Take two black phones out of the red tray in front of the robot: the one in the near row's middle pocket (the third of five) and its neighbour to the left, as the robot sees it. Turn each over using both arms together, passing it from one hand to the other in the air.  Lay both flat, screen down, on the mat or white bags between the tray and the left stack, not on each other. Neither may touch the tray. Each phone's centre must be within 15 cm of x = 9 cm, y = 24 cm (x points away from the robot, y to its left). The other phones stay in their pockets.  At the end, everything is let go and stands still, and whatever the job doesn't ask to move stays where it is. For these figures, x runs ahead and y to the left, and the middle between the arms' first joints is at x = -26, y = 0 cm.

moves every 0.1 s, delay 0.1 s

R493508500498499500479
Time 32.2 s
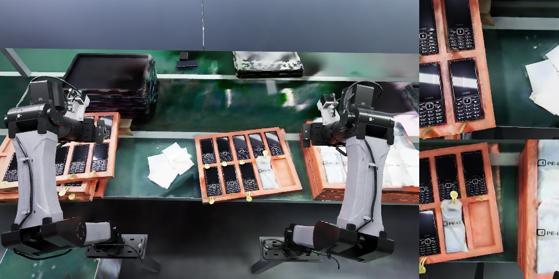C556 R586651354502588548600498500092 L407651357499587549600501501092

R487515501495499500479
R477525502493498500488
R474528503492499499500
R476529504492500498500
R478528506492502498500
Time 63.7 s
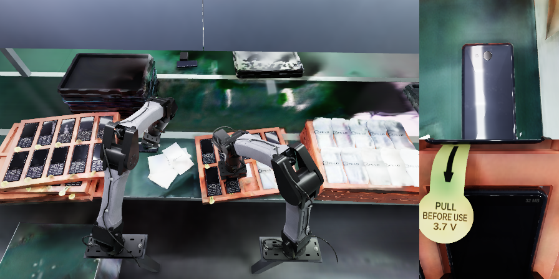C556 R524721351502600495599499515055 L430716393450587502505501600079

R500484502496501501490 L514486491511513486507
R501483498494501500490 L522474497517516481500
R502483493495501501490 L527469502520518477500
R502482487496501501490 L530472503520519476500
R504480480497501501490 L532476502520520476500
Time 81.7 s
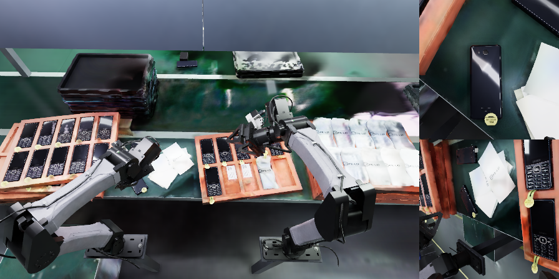C556 R522672361425564516565576497072 L431693344470587539580501560080

hold
hold
hold
hold
hold
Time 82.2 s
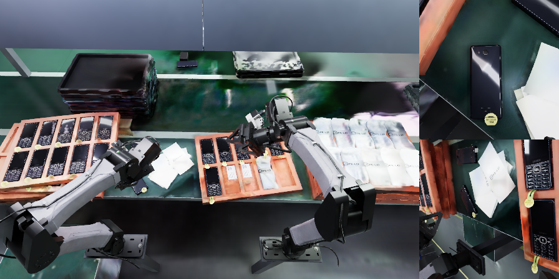C556 R522672361425564516565576497072 L431693344470587539580501560080

done
